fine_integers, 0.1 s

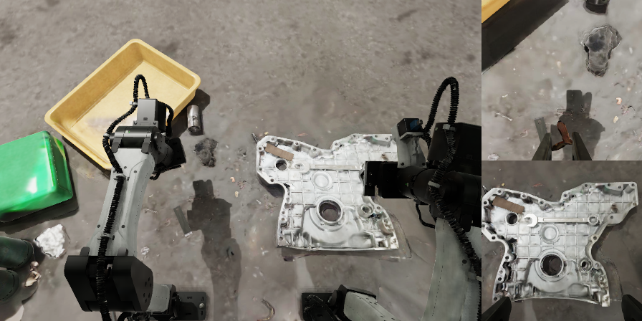R 273 -268 306, 45 2 -89, 0 -100 -2, 94. L 357 224 169, 23 -2 -97, 29 -95 9, 18. Camera 63 36 885, 38 0 -92, 1 -100 0
27294,-26842,30614,-30319,12,-7280,9395,35707,22405,16893,30250,4659,3535,1773

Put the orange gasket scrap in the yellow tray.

27285,-26833,30629,-30318,3,-7286,9400,38570,26268,15984,30653,4787,3728,0
